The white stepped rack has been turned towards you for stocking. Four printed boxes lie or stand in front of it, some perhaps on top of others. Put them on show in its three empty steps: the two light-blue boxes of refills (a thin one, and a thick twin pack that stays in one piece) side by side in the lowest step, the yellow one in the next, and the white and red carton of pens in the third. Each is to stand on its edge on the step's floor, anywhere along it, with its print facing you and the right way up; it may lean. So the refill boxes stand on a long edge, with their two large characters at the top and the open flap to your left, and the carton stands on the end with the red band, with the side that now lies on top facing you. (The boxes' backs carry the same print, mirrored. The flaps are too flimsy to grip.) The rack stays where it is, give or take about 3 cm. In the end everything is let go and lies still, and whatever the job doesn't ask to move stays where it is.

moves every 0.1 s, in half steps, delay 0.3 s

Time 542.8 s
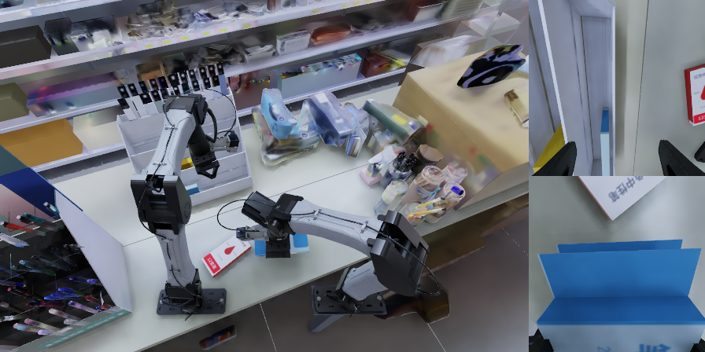C555 R504701328495598517495483598086 L454676376512599496538492408072

R492492515527488498490 L568480451493496485500
R490490516529486499490 L582480442492496482500
R494492514522488497490 L560480451495496485500
R495494516524488496490 L558478452495494485500
R491496518528488495490 L563480448493494483500
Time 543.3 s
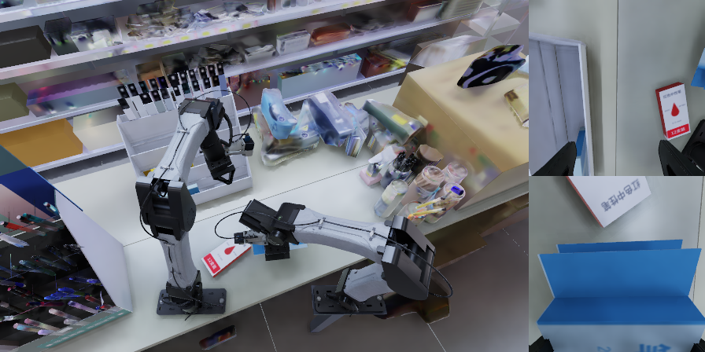C555 R502699329491595532488468594086 L468675369520598492537484409072

R489494518532486496490 L579480439490496482500
R495494516525490494490 L558482452493496485500
R494494519528488495490 L558486452495496485500
R487492523535486497490 L562492451494496483500
R488492521532486496490 L560492451493496485500
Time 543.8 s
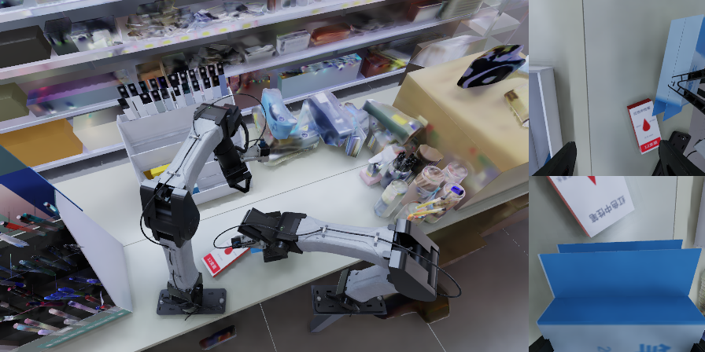C555 R499698331487589545482454587086 L481674360527595485537475410072

R490492522537486492490 L539490464496496489500
R485490526542484495490 L516488478499496492500
R481488527548482493490 L506486486502498493500
R484486528551482490490 L504486486503500495500
R485484530553484487490 L502486487503500495500
